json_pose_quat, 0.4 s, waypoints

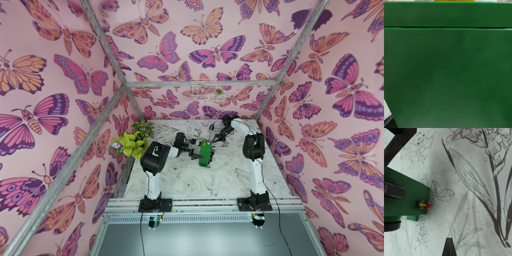R 412 -95 103, -21 65 -73, 93 -9 -35, 0. L 307 3 139, -20 -98 -8, -98 20 -1, 92. Camera -114 77 889, 65 0 -76, -1 -100 0
{"right": {"position": [0.412, -0.095, 0.103], "rotation": [0.344, -0.728, -0.579, -0.127], "gripper": 0.000}, "left": {"position": [0.307, 0.003, 0.139], "rotation": [0.524, 0.462, -0.571, 0.431], "gripper": 0.092}}

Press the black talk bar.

{"left": {"position": [0.306, 0.038, 0.147], "rotation": [0.529, 0.461, -0.569, 0.430]}}
